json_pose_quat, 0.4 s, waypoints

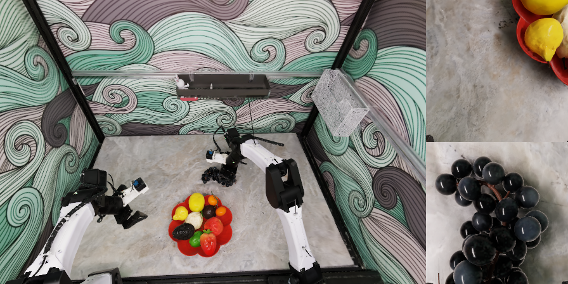R 458 -80 55, 9 33 -94, 96 -27 0, 89. L 247 248 152, 35 -50 -79, -83 -55 -1, 94. Camera -124 9 886, 68 -4 -73, -4 -100 2
{"right": {"position": [0.458, -0.080, 0.055], "rotation": [0.105, -0.785, -0.595, -0.136], "gripper": 0.089}, "left": {"position": [0.247, 0.248, 0.152], "rotation": [0.147, 0.833, -0.448, 0.289], "gripper": 0.094}}

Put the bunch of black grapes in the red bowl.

{"right": {"position": [0.462, -0.067, 0.022], "rotation": [0.101, -0.790, -0.588, -0.142], "gripper": 0.084}, "left": {"position": [0.247, 0.247, 0.152], "rotation": [0.151, 0.834, -0.445, 0.288]}}
